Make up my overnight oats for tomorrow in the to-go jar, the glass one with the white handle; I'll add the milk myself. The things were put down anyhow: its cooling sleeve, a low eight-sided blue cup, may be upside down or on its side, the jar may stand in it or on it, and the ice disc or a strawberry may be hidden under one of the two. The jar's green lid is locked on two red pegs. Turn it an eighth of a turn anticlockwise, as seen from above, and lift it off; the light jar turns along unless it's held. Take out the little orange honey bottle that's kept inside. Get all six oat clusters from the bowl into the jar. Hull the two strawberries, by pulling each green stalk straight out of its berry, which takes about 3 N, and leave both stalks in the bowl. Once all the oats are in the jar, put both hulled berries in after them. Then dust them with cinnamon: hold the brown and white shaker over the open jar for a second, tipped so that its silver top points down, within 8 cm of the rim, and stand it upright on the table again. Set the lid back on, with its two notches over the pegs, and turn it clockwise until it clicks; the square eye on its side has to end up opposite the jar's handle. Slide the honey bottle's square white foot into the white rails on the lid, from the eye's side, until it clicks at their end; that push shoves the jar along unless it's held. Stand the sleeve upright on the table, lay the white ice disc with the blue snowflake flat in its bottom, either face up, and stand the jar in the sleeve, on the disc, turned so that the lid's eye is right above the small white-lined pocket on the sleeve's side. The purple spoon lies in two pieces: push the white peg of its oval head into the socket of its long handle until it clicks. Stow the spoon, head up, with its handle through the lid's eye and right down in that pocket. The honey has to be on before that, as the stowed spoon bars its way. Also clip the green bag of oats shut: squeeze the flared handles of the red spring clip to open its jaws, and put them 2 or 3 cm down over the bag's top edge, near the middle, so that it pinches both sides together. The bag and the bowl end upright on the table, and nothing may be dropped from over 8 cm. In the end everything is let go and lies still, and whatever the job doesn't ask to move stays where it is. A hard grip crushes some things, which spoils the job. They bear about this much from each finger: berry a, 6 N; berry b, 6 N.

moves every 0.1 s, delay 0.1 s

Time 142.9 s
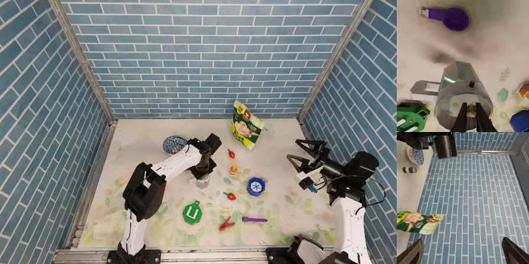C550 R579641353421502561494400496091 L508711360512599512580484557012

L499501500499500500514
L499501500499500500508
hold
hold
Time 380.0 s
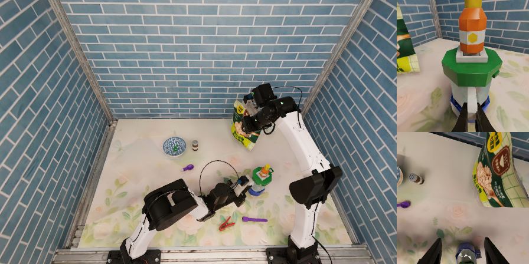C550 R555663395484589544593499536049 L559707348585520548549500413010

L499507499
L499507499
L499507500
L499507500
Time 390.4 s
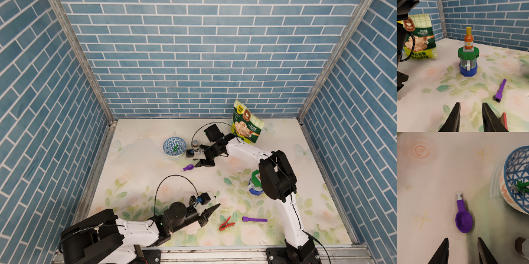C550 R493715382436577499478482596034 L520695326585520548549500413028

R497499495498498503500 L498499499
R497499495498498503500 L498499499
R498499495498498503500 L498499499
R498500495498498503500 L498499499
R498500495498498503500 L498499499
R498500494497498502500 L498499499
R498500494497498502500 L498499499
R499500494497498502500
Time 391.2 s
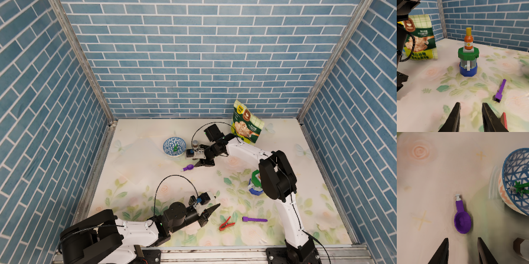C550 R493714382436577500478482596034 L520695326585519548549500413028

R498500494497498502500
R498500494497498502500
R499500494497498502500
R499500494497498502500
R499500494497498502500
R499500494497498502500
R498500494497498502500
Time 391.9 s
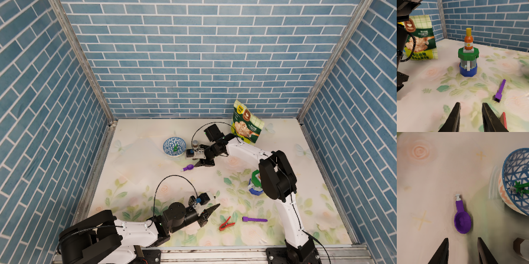C550 R493714382436577499478482596034 L520694325585519548549500413028

R499501494497498502500
R500501496
R500502496
R501502497
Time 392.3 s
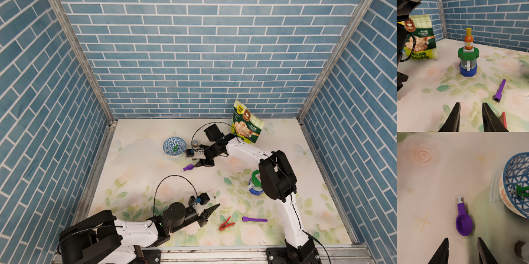C550 R492714381435576498477482596034 L520694325585519548549500413028

R501503497
R501503497
R503509503494495498513
R504514508489490496513
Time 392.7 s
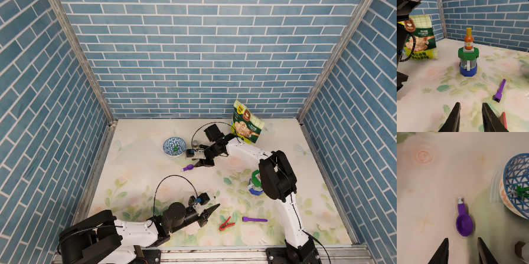C550 R492714381435576497476483596036 L520694325585519548549500413028

R503513510491491497507
R507514501493494497500
R509511487493497497500
R504504489495498499500
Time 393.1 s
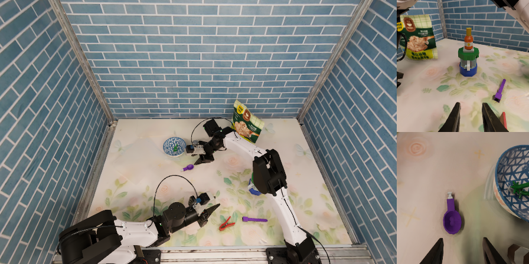C550 R492716387436576491471487595046 L520694325585519548549500413028

R496509490496498499500
R491514489497498499500
R488517489497499499500
R488517490497499500500
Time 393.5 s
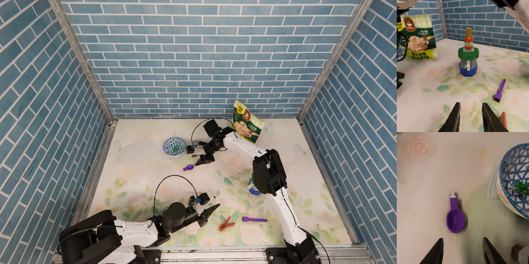C550 R492717386436576489470488594046 L520694325585519548549500413028

R489519491497499499500
R491520493497500499500
R492520494496501499500
R491518493497501499500
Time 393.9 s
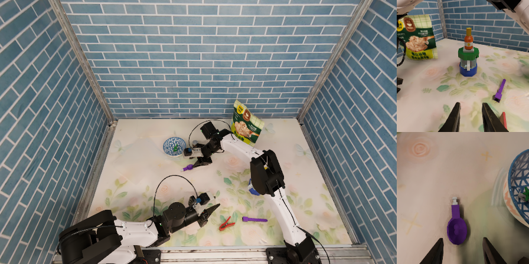C550 R489719385436576489468487594046 L520694325585519548549500413028

R491517493497501499500
R491517493497501499500
R493517493497501498500
R495517494496501498500
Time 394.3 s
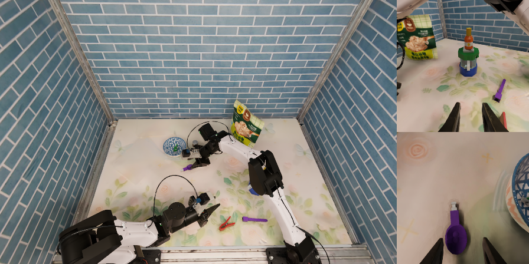C550 R487721384436576489468487594046 L520694325585519548549500413028

R498515494497501498500
R498513495497501498500
R498511496497501498500
R498510495497501498500
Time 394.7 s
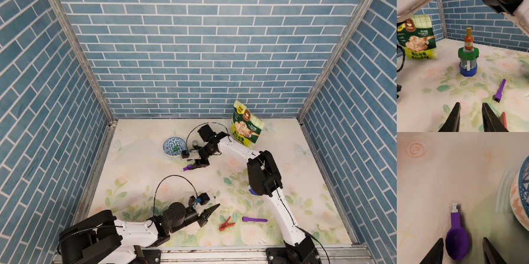C550 R487722384436576488468488594046 L520694325585519548549500413028

R498510495497501498500
R498509496
R498509496
R498509496
R498509496
R498509496
R498507496
R499504497
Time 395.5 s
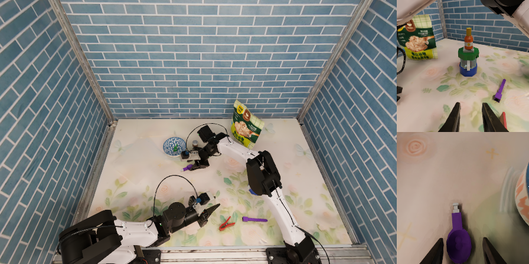C550 R486724383437576487469490594046 L520694325585519548549500413028

hold
hold
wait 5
R501499501501500500494
R501499500501500500494
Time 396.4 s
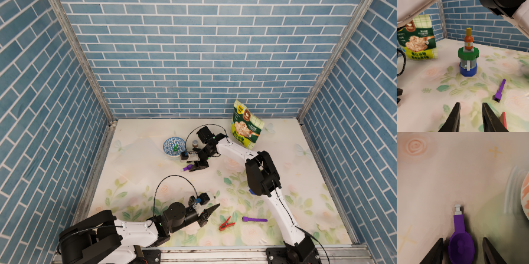C550 R486725382437577487469491595045 L520694325585519548549500413028

R501499500500500500488
R501499500500500500488
R500498500501500500488
R500498501501500500488
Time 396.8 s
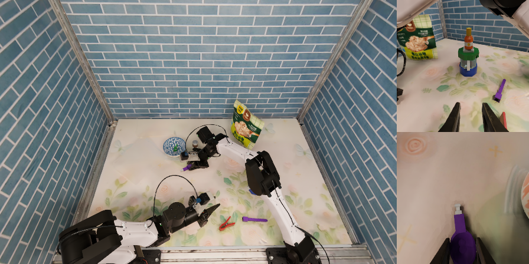C550 R486725382437577487469491595030 L520694325585519548549500413028

R500498500500500500488
R500498500500500500494
R500498500501500500494
R503463498499500500494
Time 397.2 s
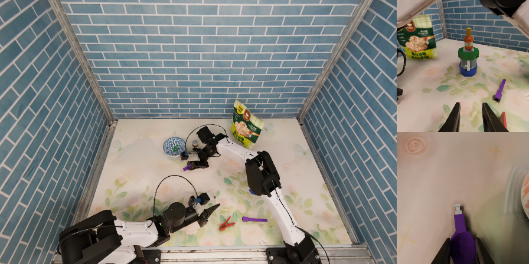C550 R486725382437577487469491595029 L520694325585519548549500413028

R505428495497500499504
R528427495496497498500
R551443495495494498500
R579487485490492496500
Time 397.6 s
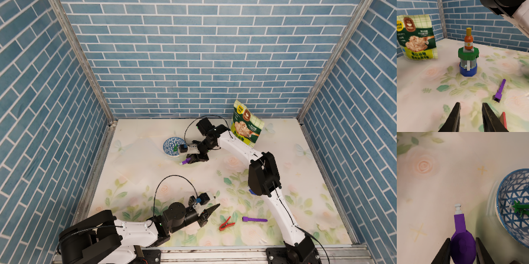C550 R487710384437577487468490594029 L520694325585519548549500413028

R593510486488491497500
R567507487492492500500
R531493490498492503500
R502480491503492506500
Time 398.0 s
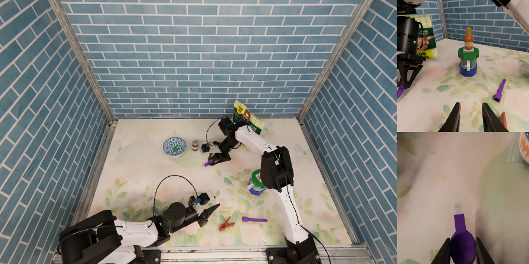C550 R513716384443579476467505594029 L520694325585519548549500413028

R491478488502493506500
R492497491502495506500
R496516495502497505500
R497526496502498505500
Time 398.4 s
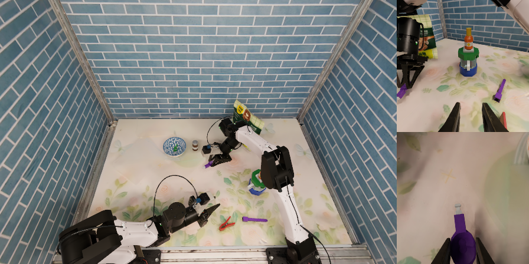C550 R513718381444578474462504592029 L520694325585519548549500413028

R497526499503498505500
R495512503504498505500
R495502503503498505500
R497500501502498503500
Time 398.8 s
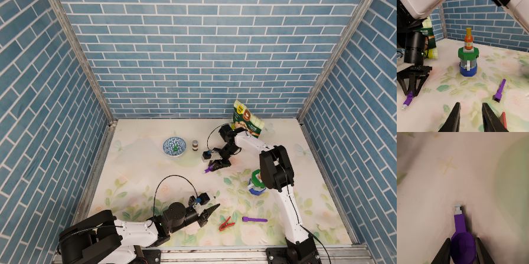C550 R513726381443578475462502592029 L520694325585519548549500413028

R498501497500498502500
R499501496499498502500
R499501496499498502500
R499500495499498502500
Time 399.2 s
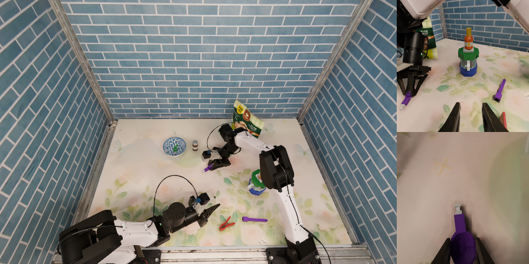C550 R512725382442578476462500592029 L520694325585519548549500413028

R499501495499498502500
R500501495499498502500
R500500495498498502500
R500500495498498502500
R500500495498498502500
R500500495498498502500
R500500495498498502500
R500500495498498502500
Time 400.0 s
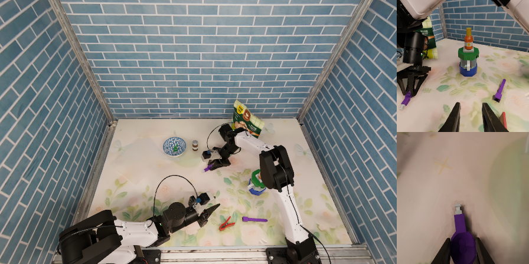C550 R512726382442578476462499592029 L520694325585519548549500413028

R500500495
R500501495
R500501497
R500502498
